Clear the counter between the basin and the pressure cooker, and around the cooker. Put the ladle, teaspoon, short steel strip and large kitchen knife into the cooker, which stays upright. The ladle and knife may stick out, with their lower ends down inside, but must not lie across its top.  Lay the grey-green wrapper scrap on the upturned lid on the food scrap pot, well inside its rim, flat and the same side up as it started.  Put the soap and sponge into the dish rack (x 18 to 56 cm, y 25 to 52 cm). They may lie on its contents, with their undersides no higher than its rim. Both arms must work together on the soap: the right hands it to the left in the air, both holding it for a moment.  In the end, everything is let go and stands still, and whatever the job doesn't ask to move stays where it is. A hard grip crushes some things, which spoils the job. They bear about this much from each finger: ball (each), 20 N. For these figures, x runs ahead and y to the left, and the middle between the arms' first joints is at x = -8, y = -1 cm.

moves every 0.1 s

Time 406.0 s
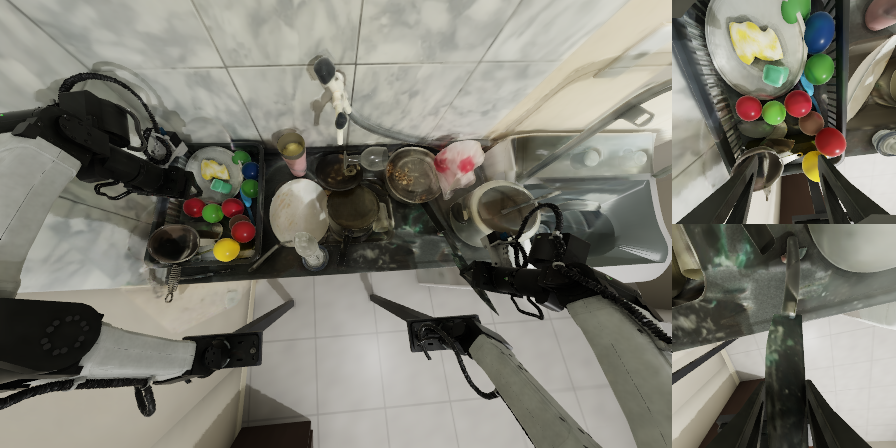C574 R602632251494599511598508483040 L409612302501599515600500490063

R501491504493503500490
R501491504493503500490
R500491504493502500490
R500491503493503500490
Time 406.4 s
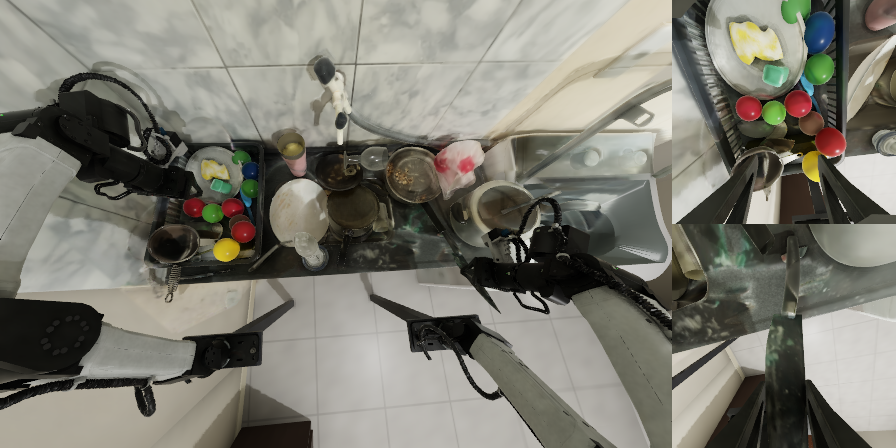C574 R601630252492599507597509479040 L409612302501599515600500490063

R500491503493504501490
R500491504493505501490
R498491503494507500490
R496492503494509500490
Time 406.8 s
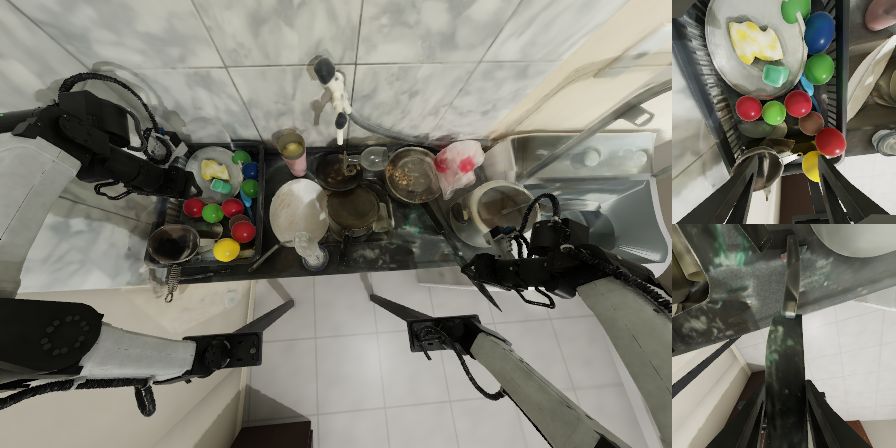C574 R600628252490599502596510473040 L409612302501599515600500490063

R494494500496508499490
R494495498498506498490
R494496494498503498490
R494497489499500498490
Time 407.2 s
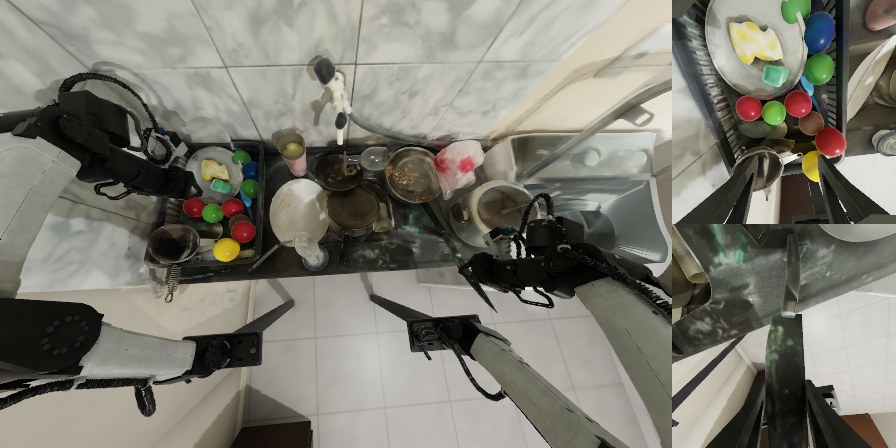C574 R597627251490599500594510467040 L409612302501599515600500490063

R495499487499497498490
R497500487500496497490
R499499491501496497490
R500500494502496497490
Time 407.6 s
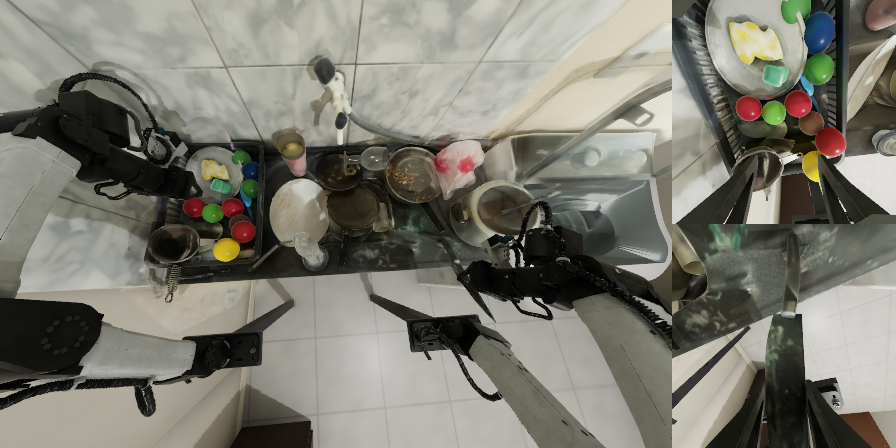C574 R595627247490599500594510466040 L409612302501599515600500490063

R501499498502497497490
R502499502502497497490
R503499504501496497490
R503499504501496497490
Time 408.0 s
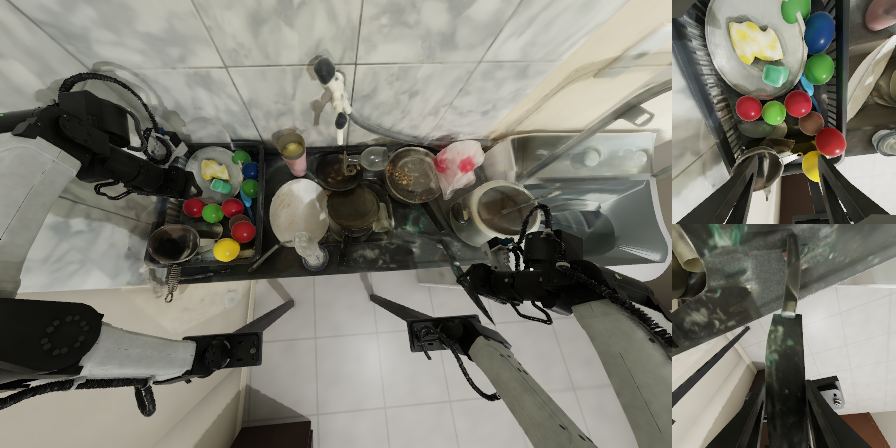C574 R595627245490600500594509467040 L409612302501599515600500490063

R503499504501496497490
R503499504501497498490
R503499504502498498490
R503499504
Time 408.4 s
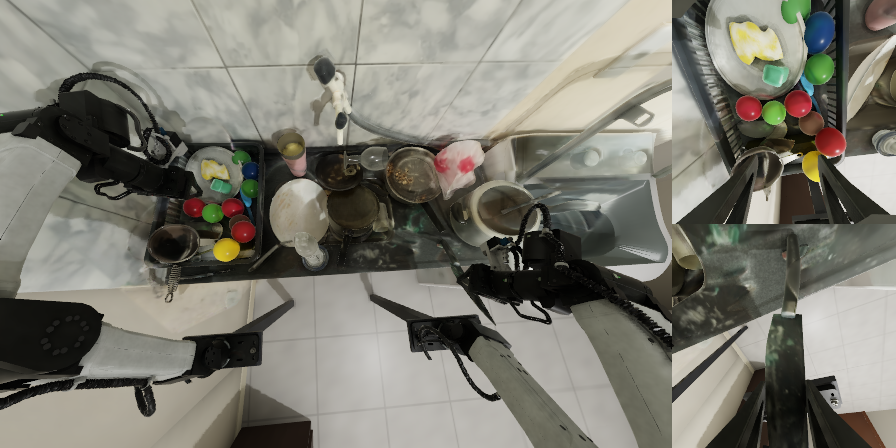C574 R595627245492600500595508468040 L409612302501599515600500490063

R502499505
R502499505
R502499505
R502499505
R501499504
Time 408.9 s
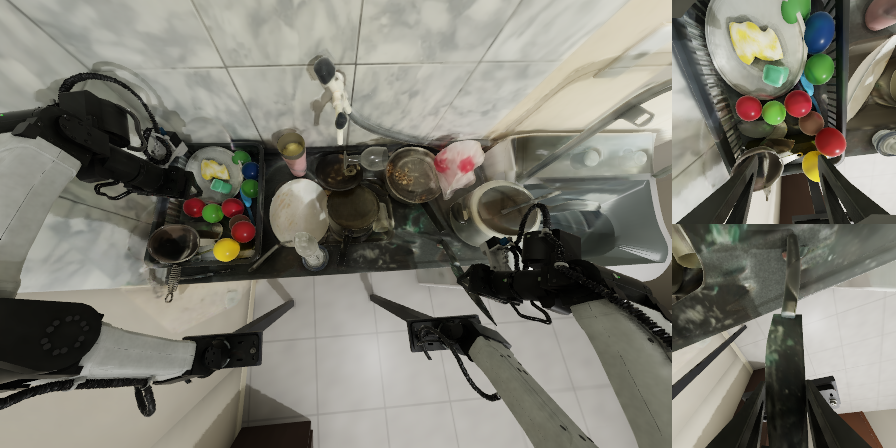C574 R595627245492600500595507469040 L409612302501599515600500490063

R501499503
R501499503
R501499502
hold
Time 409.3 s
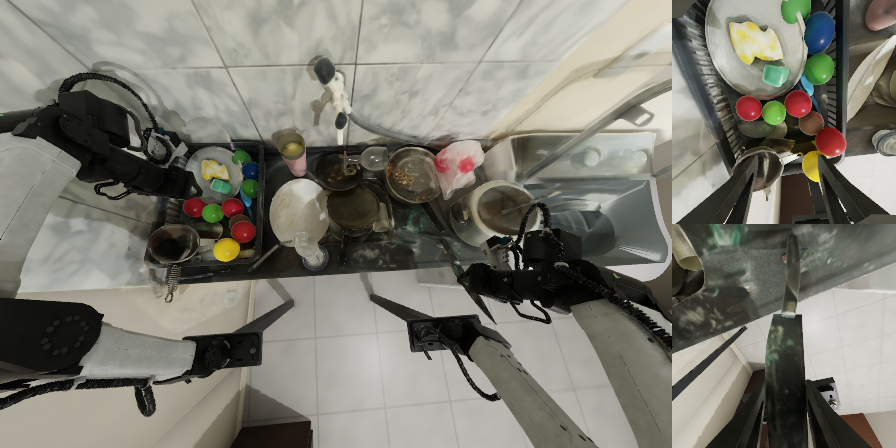C574 R596627246492600501595507469040 L409612302501599515600500490063

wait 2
R500494492498491499490
R499488483496482498490
R501479478498476499490
R502473472499474500490
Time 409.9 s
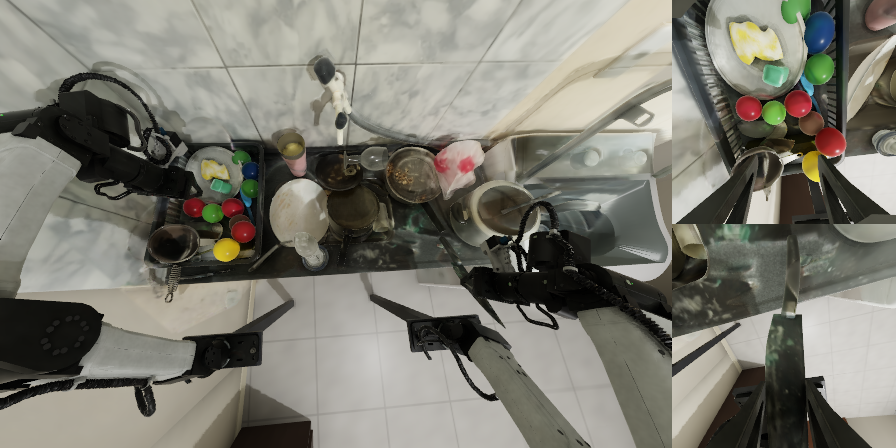C574 R597623245495600502599505484040 L409612302501599515600500490063

R504472469497476501490
R506474467495478501490
R506477470494477501490
R505478473494476500490
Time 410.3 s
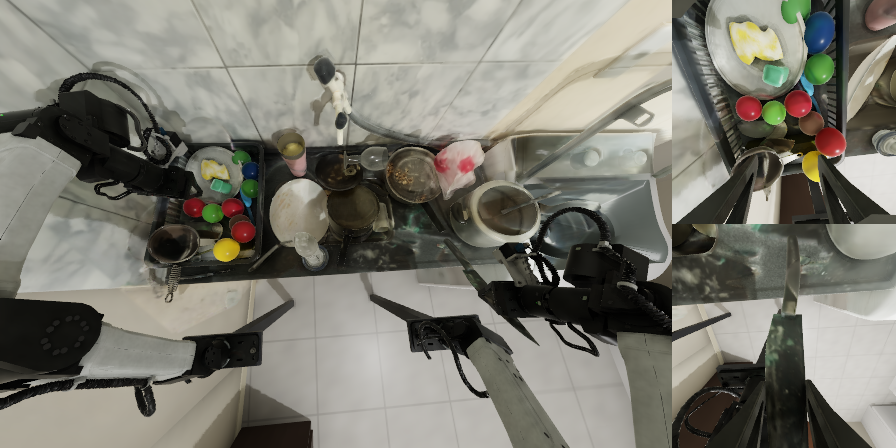C574 R601615239498600503600502504040 L409612302501599515600500490063

R505478480496474499490
R505477485497473499490
R506476490498472498490
R507476492499471497490
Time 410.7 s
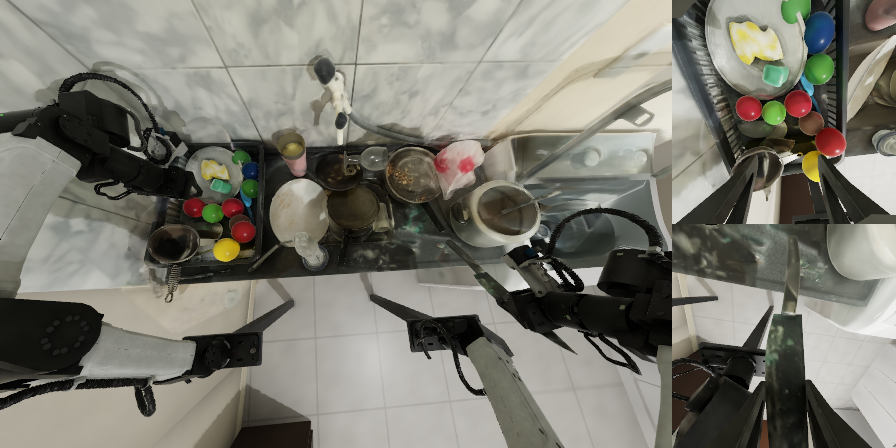C574 R605607237504600504596495528040 L409612302501599515600500490063

R507476496499470496490
R508476498499470496490
R510474502499470495490
R512473504498470494490
